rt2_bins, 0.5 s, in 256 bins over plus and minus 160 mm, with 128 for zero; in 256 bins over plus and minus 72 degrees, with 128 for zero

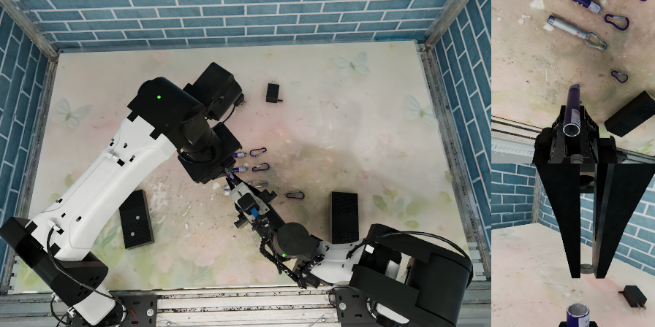R 259 17 165, 81 59 5, 57 -79 21, 12. L 266 30 218, -5 -27 -96, 57 -80 19, 7. Camera 52 -13 828, 35 0 -94, -3 -100 -2

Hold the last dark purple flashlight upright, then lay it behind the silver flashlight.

0 128 128 128 128 128 128 255 127 128 117 128 128 128 255
